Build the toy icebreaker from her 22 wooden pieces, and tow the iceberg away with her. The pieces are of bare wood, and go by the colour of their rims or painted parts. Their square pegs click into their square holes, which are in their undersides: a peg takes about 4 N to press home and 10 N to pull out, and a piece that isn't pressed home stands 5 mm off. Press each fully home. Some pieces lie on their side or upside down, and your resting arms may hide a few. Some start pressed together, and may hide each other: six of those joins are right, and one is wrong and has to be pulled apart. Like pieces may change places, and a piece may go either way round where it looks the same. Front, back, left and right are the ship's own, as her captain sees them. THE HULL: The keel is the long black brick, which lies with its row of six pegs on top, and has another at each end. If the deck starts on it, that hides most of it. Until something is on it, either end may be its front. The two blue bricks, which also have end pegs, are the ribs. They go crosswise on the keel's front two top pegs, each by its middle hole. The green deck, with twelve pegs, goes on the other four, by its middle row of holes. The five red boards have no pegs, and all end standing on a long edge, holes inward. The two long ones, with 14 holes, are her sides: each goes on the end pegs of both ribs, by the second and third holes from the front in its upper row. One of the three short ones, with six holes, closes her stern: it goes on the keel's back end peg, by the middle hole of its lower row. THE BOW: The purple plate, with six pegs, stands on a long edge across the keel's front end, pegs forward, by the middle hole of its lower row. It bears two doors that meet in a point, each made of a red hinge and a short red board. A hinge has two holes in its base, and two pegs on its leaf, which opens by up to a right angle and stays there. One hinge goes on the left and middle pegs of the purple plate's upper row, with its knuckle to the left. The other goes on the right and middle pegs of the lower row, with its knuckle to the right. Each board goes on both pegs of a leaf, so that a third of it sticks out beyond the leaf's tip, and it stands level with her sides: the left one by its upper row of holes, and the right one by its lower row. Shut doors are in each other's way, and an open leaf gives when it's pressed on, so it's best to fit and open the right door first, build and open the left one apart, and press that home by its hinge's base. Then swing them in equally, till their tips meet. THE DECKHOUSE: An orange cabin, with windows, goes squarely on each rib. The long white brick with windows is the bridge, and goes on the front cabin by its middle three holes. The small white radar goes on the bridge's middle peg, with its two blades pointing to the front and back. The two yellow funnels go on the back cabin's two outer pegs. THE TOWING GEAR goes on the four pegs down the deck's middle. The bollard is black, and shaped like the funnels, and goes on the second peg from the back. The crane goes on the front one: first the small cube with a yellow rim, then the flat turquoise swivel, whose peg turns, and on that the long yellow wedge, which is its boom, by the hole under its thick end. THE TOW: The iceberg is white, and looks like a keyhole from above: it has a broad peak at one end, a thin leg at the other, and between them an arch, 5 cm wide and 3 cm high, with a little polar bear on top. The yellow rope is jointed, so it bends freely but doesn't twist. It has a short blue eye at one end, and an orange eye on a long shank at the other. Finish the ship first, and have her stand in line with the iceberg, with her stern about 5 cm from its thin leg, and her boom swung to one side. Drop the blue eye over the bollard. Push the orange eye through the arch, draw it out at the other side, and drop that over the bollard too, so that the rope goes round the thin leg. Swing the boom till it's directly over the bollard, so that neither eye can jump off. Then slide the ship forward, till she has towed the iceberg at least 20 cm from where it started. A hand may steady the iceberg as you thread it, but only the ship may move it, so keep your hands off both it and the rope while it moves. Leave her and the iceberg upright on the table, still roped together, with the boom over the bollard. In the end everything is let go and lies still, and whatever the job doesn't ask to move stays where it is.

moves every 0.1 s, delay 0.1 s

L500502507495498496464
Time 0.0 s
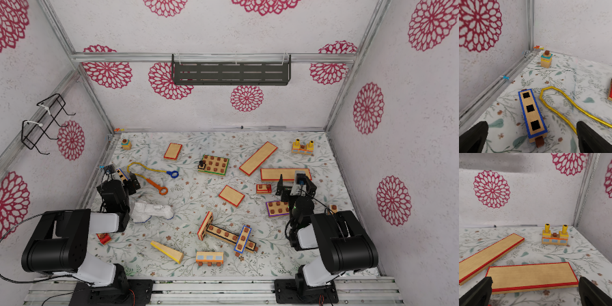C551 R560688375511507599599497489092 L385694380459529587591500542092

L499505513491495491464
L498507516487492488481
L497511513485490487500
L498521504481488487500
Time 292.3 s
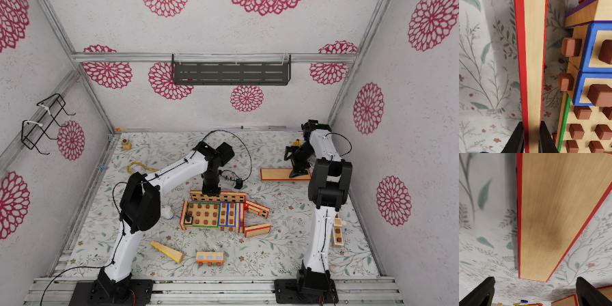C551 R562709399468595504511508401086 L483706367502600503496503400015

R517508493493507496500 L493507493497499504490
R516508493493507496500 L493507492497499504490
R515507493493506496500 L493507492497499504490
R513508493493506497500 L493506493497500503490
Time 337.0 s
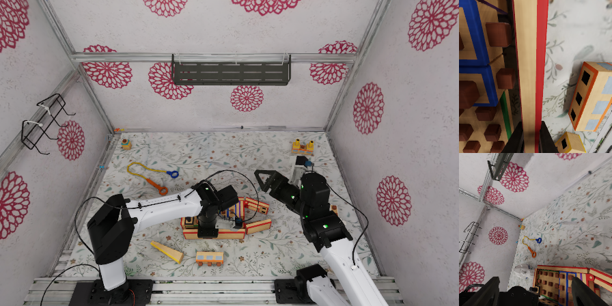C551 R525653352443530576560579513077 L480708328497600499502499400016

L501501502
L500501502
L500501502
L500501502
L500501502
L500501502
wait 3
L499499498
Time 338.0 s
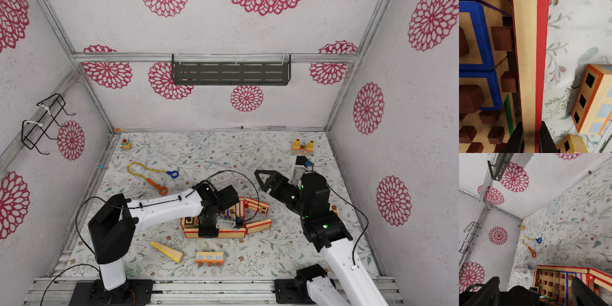C551 R525653352443530576560579513077 L481709329497600501502501400016

L499499498
L500500499
L500500501500500502490
L499500502
L499500504
L498500504
L499500504
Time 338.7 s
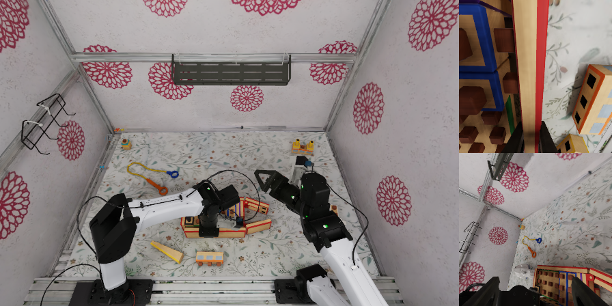C551 R525653352443530576560579513077 L481709329496600501502501400016

L499499506500500500490
L499499508501499500490
L499499510
L500499512502499500490
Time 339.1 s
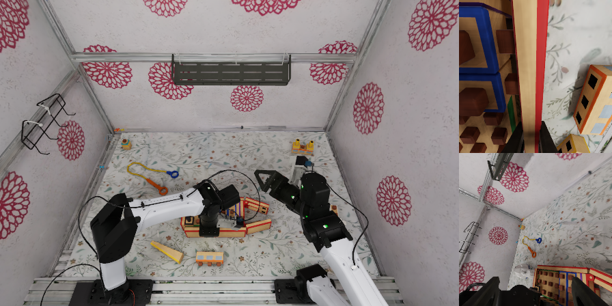C551 R525653352443530576560579513077 L481709329496600501501501400015

L499499512
L499499511
L499499511
L499499511
L499499511
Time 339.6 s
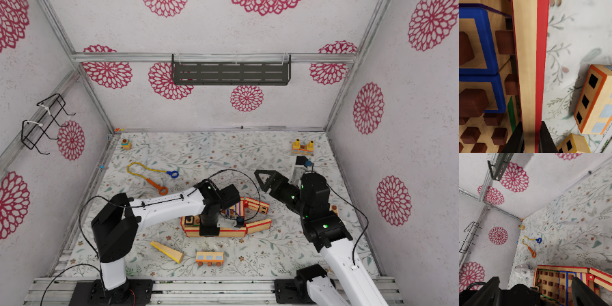C551 R525653352443530576560579513077 L481709330495600501501501400015

L499499510
L499499510502498499490
L499499510502498499490
L500499509502498499490
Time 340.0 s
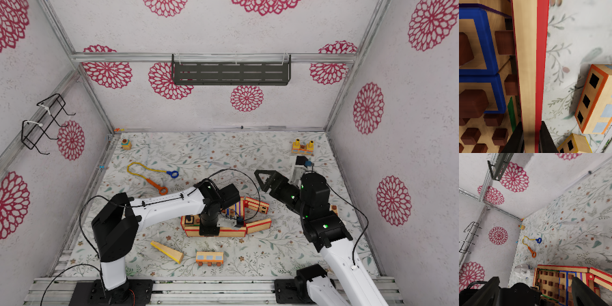C551 R525653352443530576560579513077 L481709330495600500500500400015

L500499508503498499490
L500499508503499499490
L500499507
L500499507
L500499507
L500499507
L500499507
L500499507
L500499506
L500499506
L500499506
L500499506
L500499505
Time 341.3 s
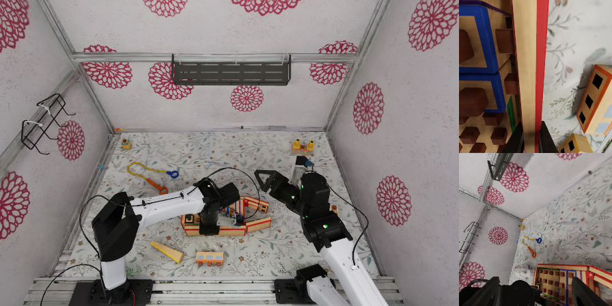C551 R525653352443530576560579513077 L481709331496600501502501400016

L501499504
L501499498
L501499498
L501500498
L501499498
L501500498
L501500498
L501500498
L501500498
L501500498
hold
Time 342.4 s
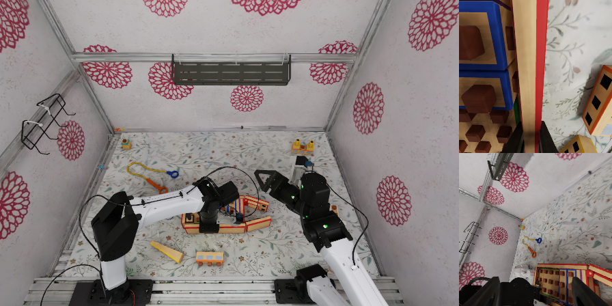C551 R525653352443530576560579513077 L481709333496600503502503400016

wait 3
L501500499499500500521
L501500499499500500521
L501499498499500500518
L500499495497500500500
L500500495497500500500
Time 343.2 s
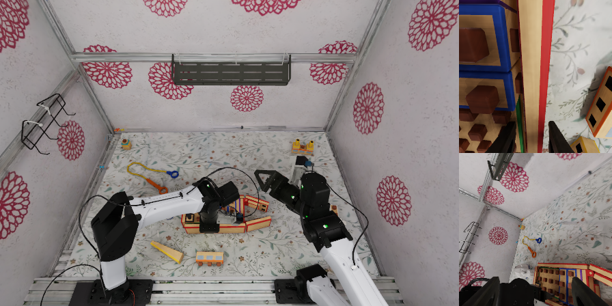C551 R525653352443530576560579513077 L481709334496600505502505400035

L500500495497500500500
L500499495497500500500
L500499495
L500499496
L499499496
L500499497
L500499497
L501499498
L500500498
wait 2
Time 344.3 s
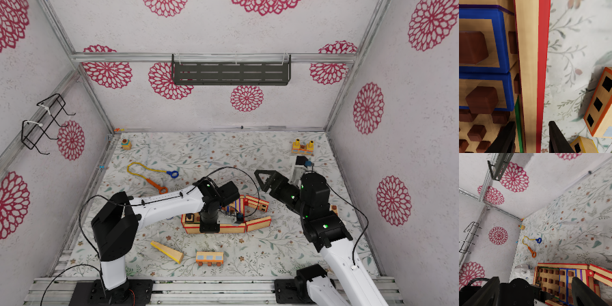C551 R525653352443530576560579513077 L481709333497600504502504400035

hold
L500493499
L501485499
L500479498
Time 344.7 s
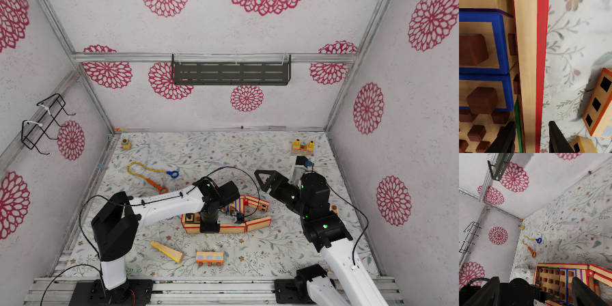C551 R525653352443530576560579513077 L482707334497600504502504400035

L498477496
L499481500498500501500
L502484503497500500500
L502490505496499499500
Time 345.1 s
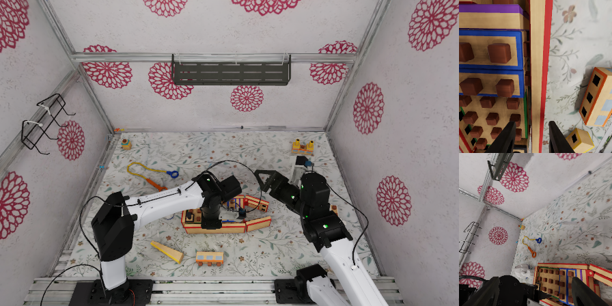C551 R525653352443530576560579513077 L484701335499600505502505400035

L499497504496499500500
L496500502496500501500
L497503500497501501524
L498505500498501501524
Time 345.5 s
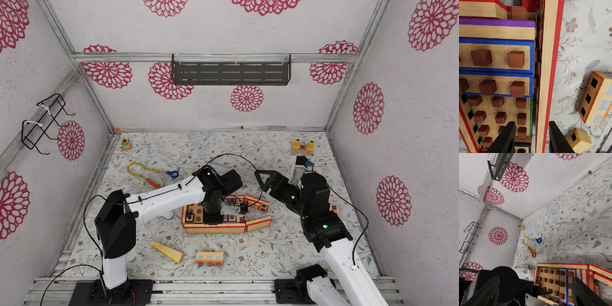C551 R525653352443530576560579513077 L486699336501600502504502400047

L498508500498501501512
L498510500
L498511501
L498511501
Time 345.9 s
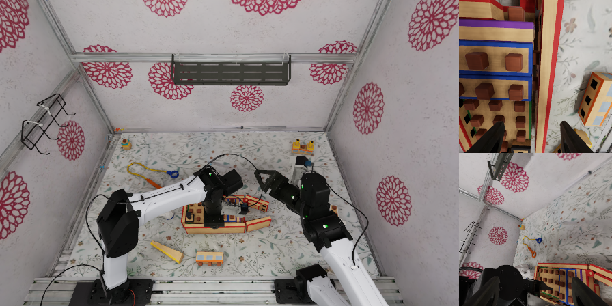C551 R525653352443530576560579513077 L486701336501600501504501400059

L496510500
L495509500
L495507499
L495507499
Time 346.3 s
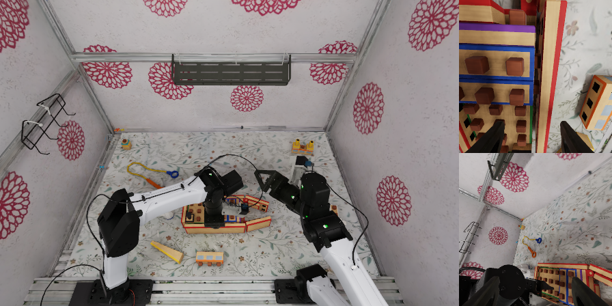C551 R525653352443530576560579513077 L486702337501600501504501400059

L495507499
L495507499
L496505499
L498503500
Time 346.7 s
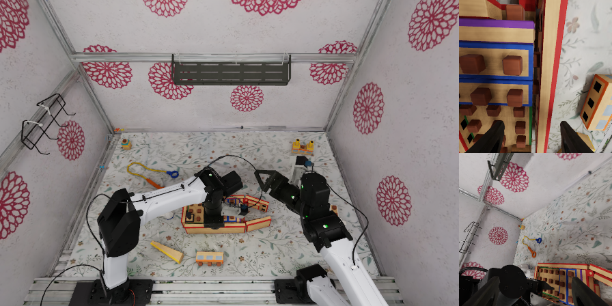C551 R525653352443530576560579513077 L485703336500600500504500400059

hold
hold
hold
L499505500
L499508500
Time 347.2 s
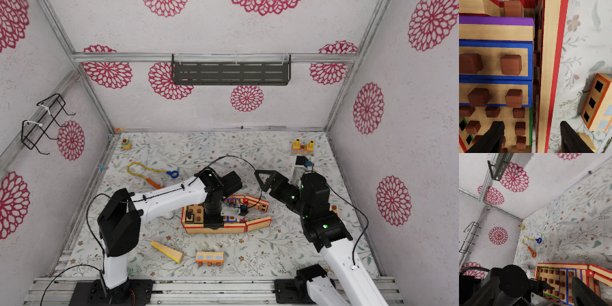C551 R525653352443530576560579513077 L485703337500600500503500400059

L499510500
L500509501500501500500
L501508502
L501508502
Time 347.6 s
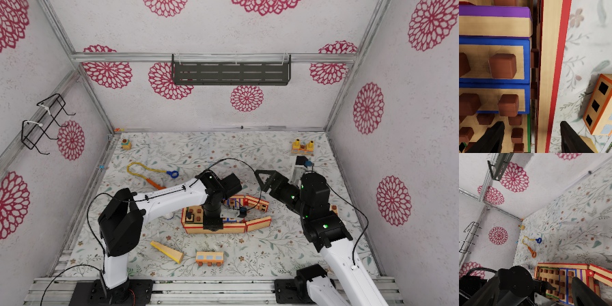C551 R525653352443530576560579513077 L484707336499600499503499400059

L501508501
L501505501
L502502501
L502500501
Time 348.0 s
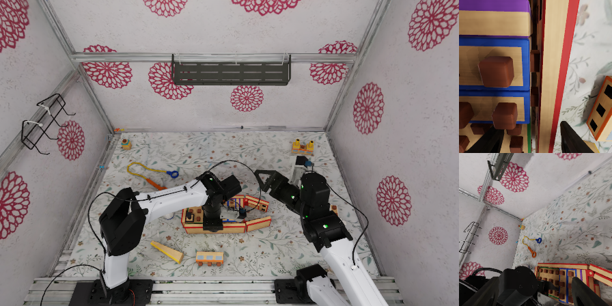C551 R525653352443530576560579513077 L484709336499600499503499400059

hold
L501500500500501500493
L501500500500501500493
L501500500500500500486
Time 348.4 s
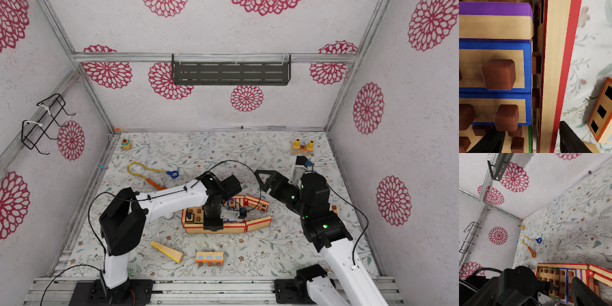C551 R525653352443530576560579513077 L485709337500600500502500400053

L501499500500500500486
L500499500500500500486
L500499499500500500486
L500499498499500500486
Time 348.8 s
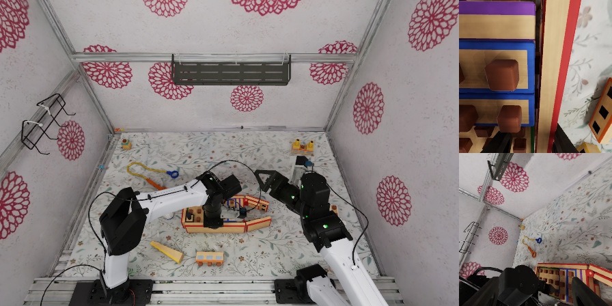C551 R525653352443530576560579513077 L485709337500600500502500400039

L500499498499500500486
L500499498499500500493
L500499498499500500493
L500499498499500500493
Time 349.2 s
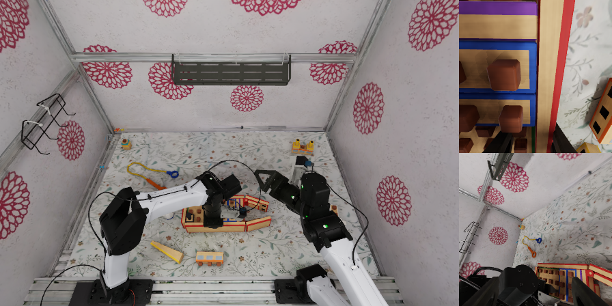C551 R525653352443530576560579513077 L485709337500600500502500400038

L500499498
L500499498
L500499498
L500499498
L500499498
L500499498
L500499498
L500499498
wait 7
L500499500500500500514
L500499500500500500511
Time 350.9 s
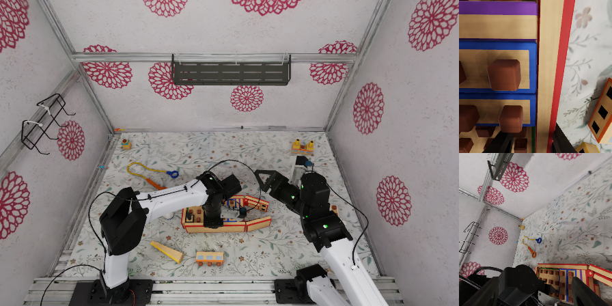C551 R525653352443530576560579513077 L485709337500600499503499400040

L500499501501500500507
L502500505503500499500
L502500505503500499500
L501500505503500499500
L502500505503500499500
L502500505
L502500505
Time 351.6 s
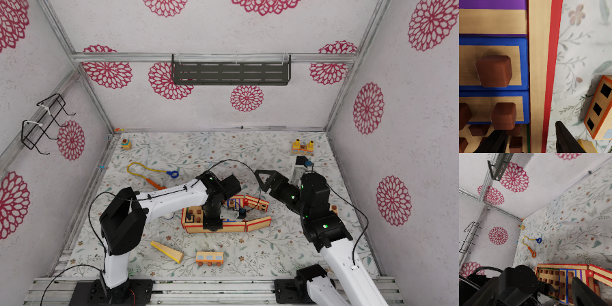C551 R525653352443530576560579513077 L484709336500600497503497400049

L501500504
L500490503
L500481501502501500500
L499471502
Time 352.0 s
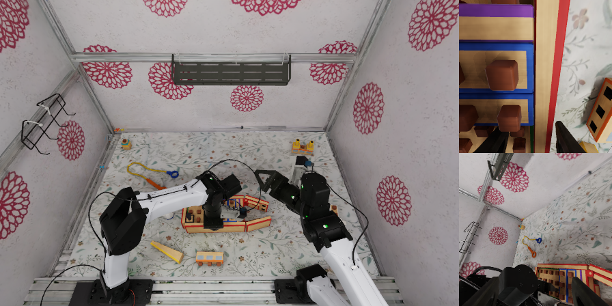C551 R525653352443530576560579513077 L485709337500600499503499400049

L499464503501500500500
L493464503501492500500
L487468500500485501500
L481474499499478502500
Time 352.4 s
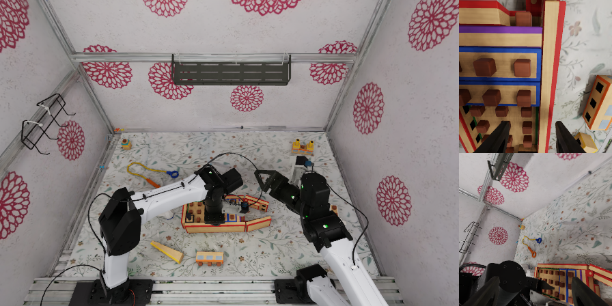C551 R525653352443530576560579513077 L486701338502600500504500400049

L480476502499474502500
R499507501500498493465 L480478504499472501490
R498514503500496486465 L481479504500471500490
R498520504500494480480 L482480503500471500494
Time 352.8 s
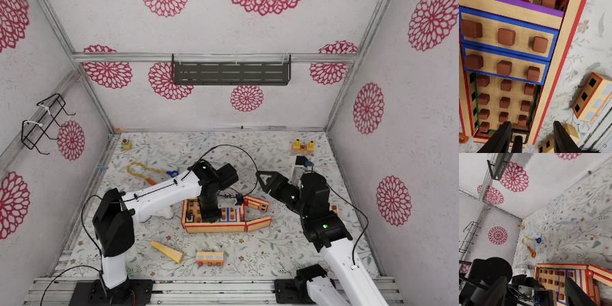C551 R525655353443532575562577514043 L481695339500600500529500404040

R499519504501493476500 L482480502500471500500
R500519502502492475500 L482483502499471500500
R500519500502490474500 L482486502499471500500
R501519499502489474500 L482488502500471500500
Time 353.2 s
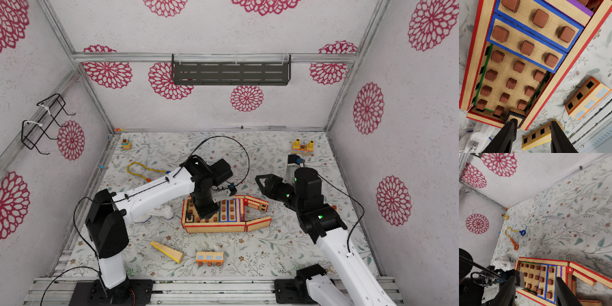C551 R524662354446546571576563517042 L477691340501600500553500415039

R501520499501488473500 L482490501500471500500
R501521498501487473500 L481493500499471501500
R502521497501486473500 L480495499498470501500
R502521495500485474500 L480497499498470501500
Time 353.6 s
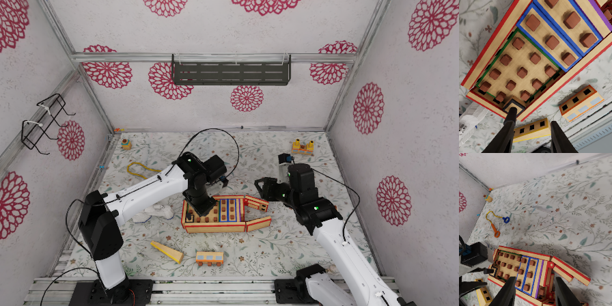C551 R525669355451559565586543526042 L474689341502600501573499431039

R503520495500484474500 L480498498498470501500
R503520494499483475500 L481499498499471501500
R503520493499482475500 L481501498499471501500
R503520491498481475500 L482503499499471500500
